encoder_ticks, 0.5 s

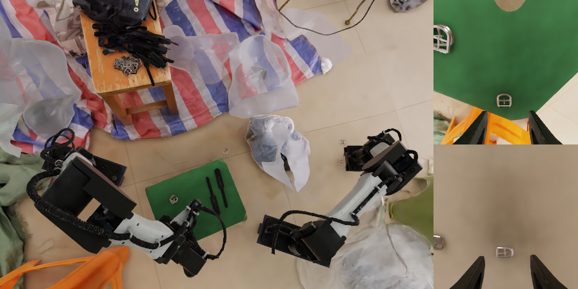R joints -33 188 123 -22 2 39, 379 -561 35, 2 -7 -100, -95 -32 0, 50. L joints -108 115 53 -28 0 -89, -95 22 315, 0 -1 -100, -33 -94 1, 45. Camera -4 4 1239, 22 -2 -98, 32 -94 9
1678,4183,3448,1794,2075,2487,50,817,3359,2654,1734,2043,1035,45

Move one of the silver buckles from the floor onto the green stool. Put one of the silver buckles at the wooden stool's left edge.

1676,4188,3457,1775,2073,2493,49,817,3361,2656,1720,2045,1033,45
